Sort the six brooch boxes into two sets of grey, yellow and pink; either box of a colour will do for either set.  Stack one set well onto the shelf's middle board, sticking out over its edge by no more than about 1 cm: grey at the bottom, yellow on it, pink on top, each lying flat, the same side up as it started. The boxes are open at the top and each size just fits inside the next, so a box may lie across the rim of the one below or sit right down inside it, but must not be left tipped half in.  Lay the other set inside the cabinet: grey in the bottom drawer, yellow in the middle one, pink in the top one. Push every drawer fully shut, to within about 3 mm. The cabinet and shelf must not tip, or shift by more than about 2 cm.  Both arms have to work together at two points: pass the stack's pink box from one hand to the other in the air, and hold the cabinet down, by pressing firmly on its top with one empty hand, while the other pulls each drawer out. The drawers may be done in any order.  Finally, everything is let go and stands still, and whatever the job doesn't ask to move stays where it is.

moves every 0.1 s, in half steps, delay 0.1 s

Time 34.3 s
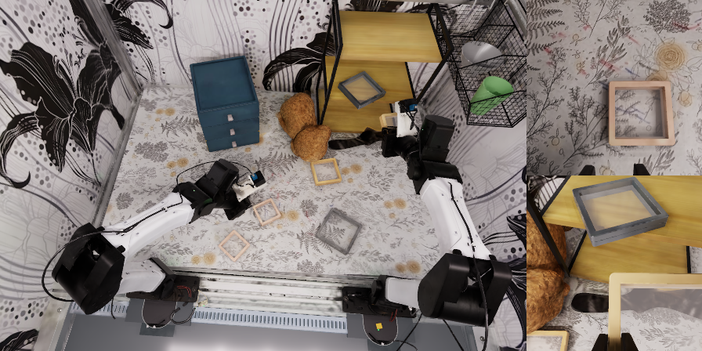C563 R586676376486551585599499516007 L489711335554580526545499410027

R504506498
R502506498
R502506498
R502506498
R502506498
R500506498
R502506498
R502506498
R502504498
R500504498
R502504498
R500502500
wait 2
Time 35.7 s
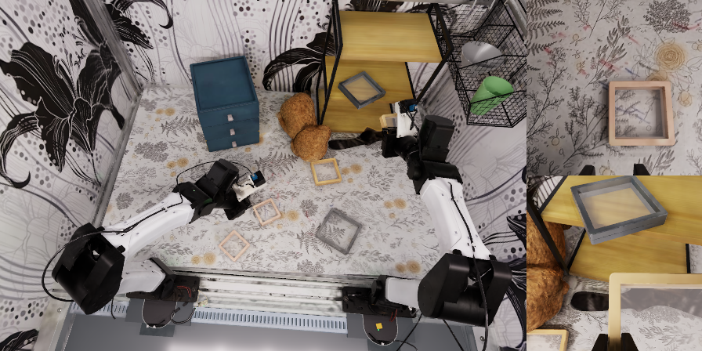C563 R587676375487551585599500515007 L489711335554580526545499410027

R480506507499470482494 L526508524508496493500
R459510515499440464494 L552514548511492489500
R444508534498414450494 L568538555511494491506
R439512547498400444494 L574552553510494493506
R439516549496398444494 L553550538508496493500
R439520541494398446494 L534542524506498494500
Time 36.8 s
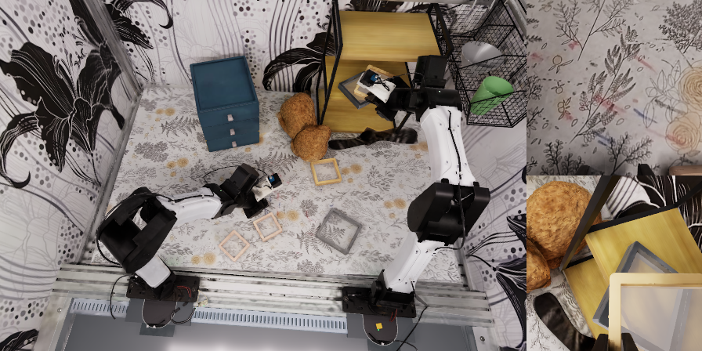C563 R575671403458565564546454576007 L501727342555579526544499410032

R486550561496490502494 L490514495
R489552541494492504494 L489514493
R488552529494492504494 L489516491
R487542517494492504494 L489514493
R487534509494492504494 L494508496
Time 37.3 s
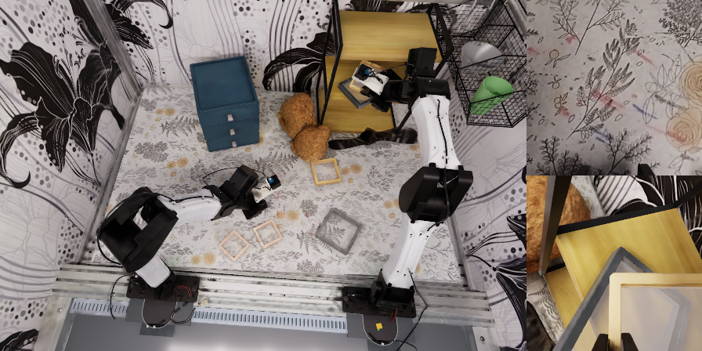C563 R576677412458566563545455577007 L500728341555579526544499410032

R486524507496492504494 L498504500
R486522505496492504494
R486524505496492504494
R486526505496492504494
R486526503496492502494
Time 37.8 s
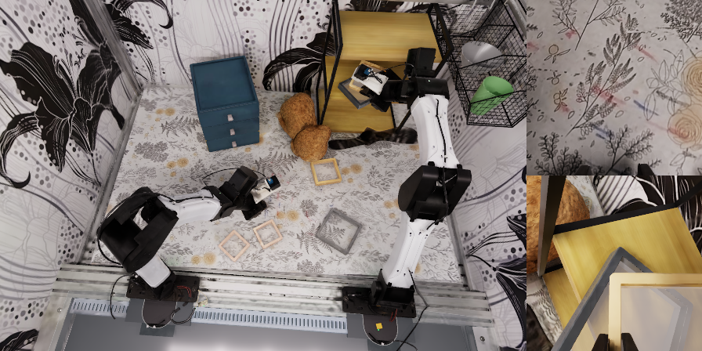C563 R576677413457565563545455577007 L500729341555579527544500410032

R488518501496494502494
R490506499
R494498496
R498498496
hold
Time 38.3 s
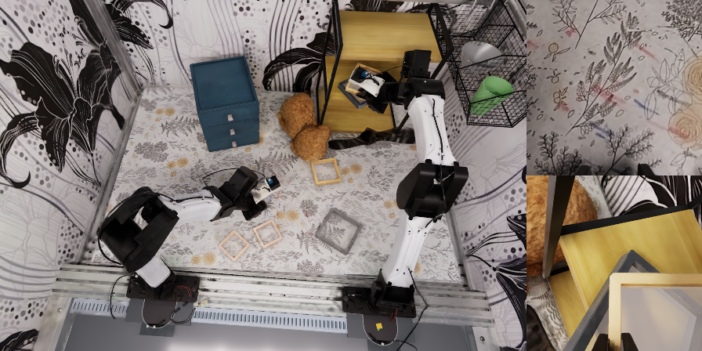C563 R574680413454566560543457579007 L500729341555579527544499410032

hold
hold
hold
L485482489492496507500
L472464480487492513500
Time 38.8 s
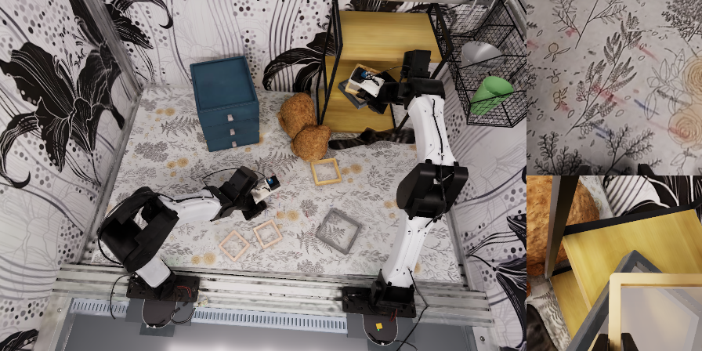C563 R574680413454566560543457580007 L500729341554580526544499410032

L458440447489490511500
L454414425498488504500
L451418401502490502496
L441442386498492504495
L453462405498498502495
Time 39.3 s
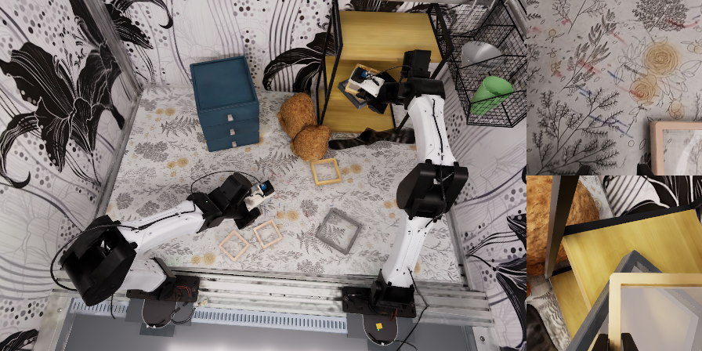C563 R574680413454566560543457580007 L493715327553580528547499412029

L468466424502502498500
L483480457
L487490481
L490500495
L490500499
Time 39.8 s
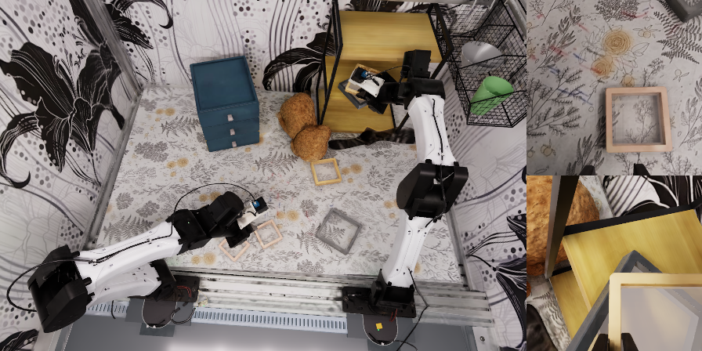C563 R574680413454566560543457580007 L491711317555579527545499411027

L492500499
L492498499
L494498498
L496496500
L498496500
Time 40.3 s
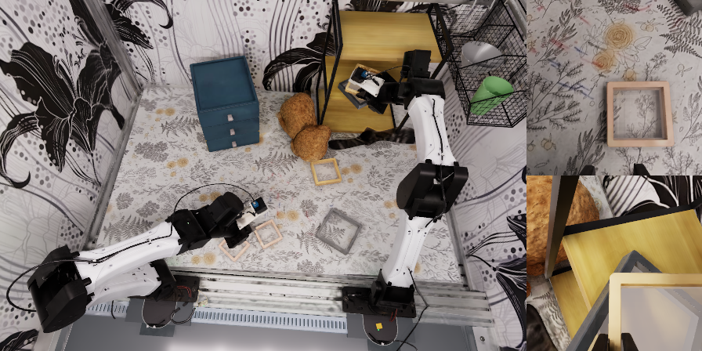C563 R574680413454566560543457580007 L490711317554580527546499411027

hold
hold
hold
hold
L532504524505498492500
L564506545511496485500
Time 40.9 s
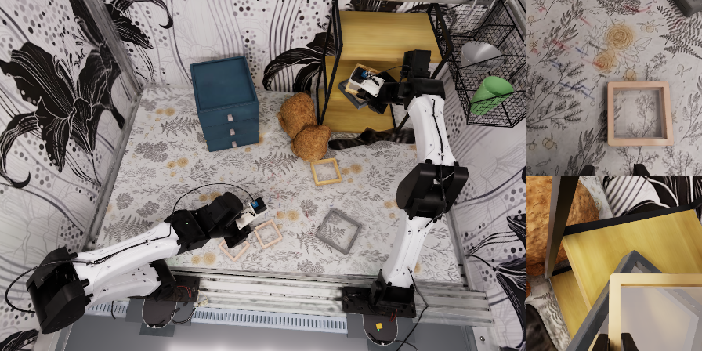C563 R574680413454566560543457580007 L490711317555579527546499411027

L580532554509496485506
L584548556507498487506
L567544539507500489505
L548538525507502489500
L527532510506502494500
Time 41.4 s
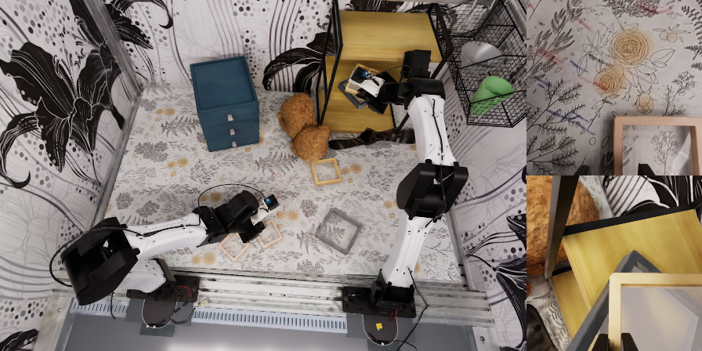C563 R574680413454566560543457580007 L498723323553580528548499412033

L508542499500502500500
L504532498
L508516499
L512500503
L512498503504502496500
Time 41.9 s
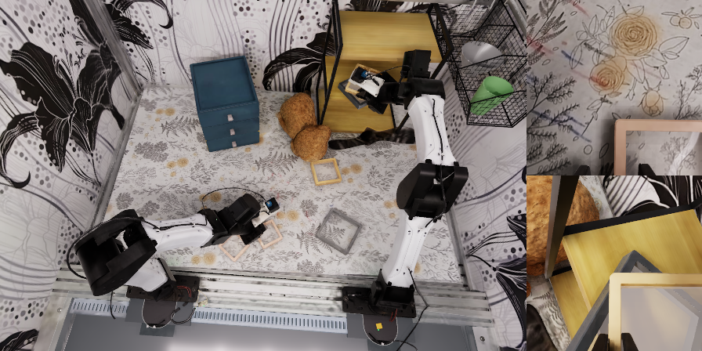C563 R574680413454566560543457580007 L498729323552581527548499412033

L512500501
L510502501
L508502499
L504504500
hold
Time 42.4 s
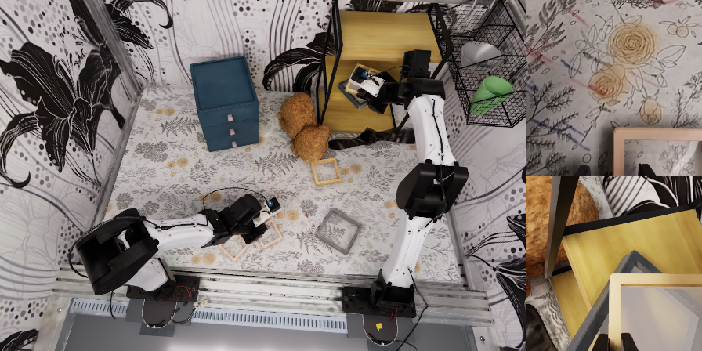C563 R574680413454566560543457580007 L500729324554580528547499412033

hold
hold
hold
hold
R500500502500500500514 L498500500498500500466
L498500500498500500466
